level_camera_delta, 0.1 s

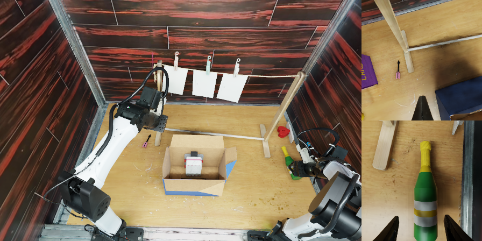R 539 824 384, -3 87 50, 100 1 4, 63. L -91 624 486, 17 83 53, 95 0 -31, 0. Camera 893, 0 78 63, 100 0 0

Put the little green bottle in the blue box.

R505523509504503502501 L500500500500500500501
